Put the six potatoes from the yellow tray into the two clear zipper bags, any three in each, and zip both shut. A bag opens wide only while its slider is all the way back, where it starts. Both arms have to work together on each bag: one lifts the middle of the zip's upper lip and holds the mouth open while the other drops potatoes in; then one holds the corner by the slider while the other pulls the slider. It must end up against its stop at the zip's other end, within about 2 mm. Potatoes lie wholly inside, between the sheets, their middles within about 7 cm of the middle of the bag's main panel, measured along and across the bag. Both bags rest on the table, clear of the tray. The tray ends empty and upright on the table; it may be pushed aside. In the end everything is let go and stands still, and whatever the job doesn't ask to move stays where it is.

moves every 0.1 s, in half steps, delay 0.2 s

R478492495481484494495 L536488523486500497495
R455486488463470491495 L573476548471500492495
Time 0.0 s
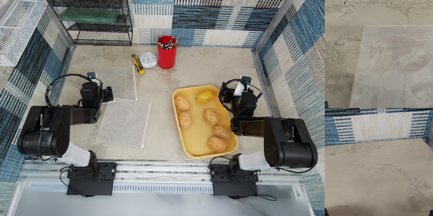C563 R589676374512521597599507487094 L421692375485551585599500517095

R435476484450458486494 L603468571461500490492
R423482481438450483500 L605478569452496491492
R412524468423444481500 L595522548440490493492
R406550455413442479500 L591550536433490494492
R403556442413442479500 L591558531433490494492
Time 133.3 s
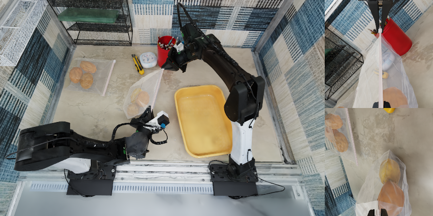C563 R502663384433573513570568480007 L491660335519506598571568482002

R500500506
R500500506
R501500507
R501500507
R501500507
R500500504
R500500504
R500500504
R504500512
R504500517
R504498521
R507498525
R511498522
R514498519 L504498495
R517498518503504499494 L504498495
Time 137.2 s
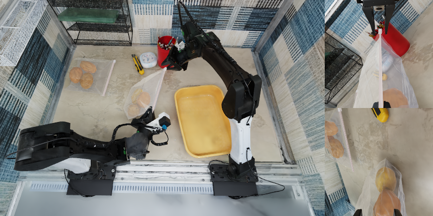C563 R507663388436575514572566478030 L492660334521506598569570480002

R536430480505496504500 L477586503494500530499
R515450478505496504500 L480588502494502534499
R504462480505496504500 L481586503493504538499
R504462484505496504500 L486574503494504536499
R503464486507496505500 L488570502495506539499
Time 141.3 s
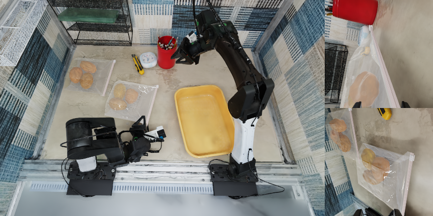C563 R514651386434574515571568480030 L485692335517525595526592471034

L511484505502500490500
L507470479502500490500
L499456454503500493500
L491432442502498494500
L476428443501494503500
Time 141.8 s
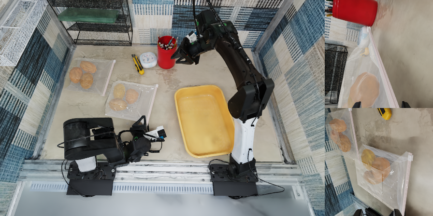C563 R514651386434574515571568480030 L487688333520524595530591471034

L466414462500488511500
L464404472501488520500
L462444487500488526500
L464490494500490530500
L466526499500492530500
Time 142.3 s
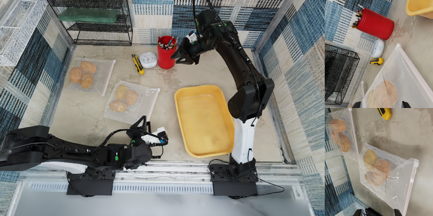C563 R514651386434573515571568480030 L488664324523521595541586471035

L476522501502494522500
L485508500504494512500
L487504501503496508500
L491500501504496506500
L496498500
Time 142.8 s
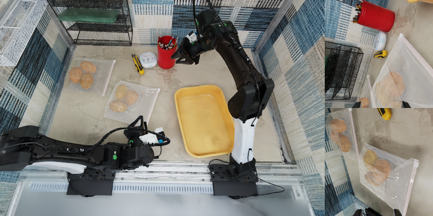C563 R514651386434574515571568480030 L485668324518525595530591471035

hold
hold
hold
hold
hold
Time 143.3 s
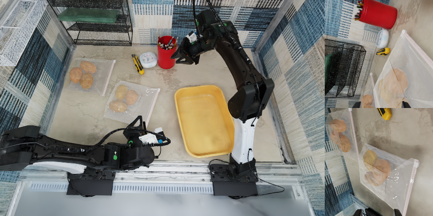C563 R514651386434574515571568480030 L484668324517523596529592473035

hold
hold
hold
hold
hold
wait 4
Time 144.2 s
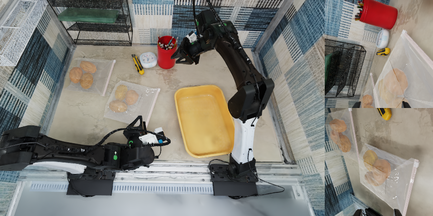C563 R514651386434574515571568480030 L484668324517523596530591473035

done
